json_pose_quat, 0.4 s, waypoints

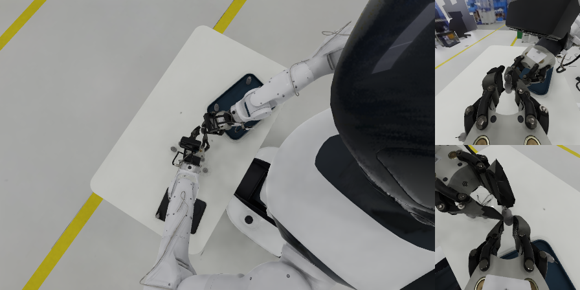R 372 -21 123, 54 66 -53, 78 -63 0, 19. L 374 -6 173, 31 -95 -7, -95 -31 -4, 14. Camera 212 137 972, 10 -15 -98, -84 -54 0
{"right": {"position": [0.372, -0.021, 0.123], "rotation": [0.208, -0.790, -0.376, -0.438], "gripper": 0.019}, "left": {"position": [0.374, -0.006, 0.173], "rotation": [0.390, 0.583, -0.439, 0.561], "gripper": 0.014}}

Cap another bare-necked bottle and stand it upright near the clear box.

{"right": {"position": [0.372, -0.021, 0.124], "gripper": 0.000}, "left": {"position": [0.375, -0.006, 0.164], "rotation": [0.390, 0.583, -0.440, 0.561], "gripper": 0.000}}
